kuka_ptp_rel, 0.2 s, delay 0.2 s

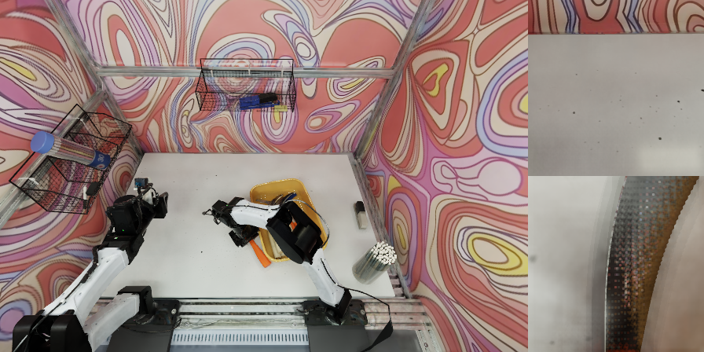R joints 53 125 89 -61 10 18, 253 -17 17, 8 -19 -98, 57 -80 20, 31. L joints 1 54 27 7 1 1, 336 305 200, 93 -2 -36, -2 -100 0, 50. Camera -139 -72 883, 64 0 -77, 0 -100 0

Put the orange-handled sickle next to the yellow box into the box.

R: PTP_REL {A1 0.03, A2 0.22, A3 0.33, A4 -0.36, A5 -0.03, A6 0.02}
R: GRIP(0.0)
L: GRIP(50.8)
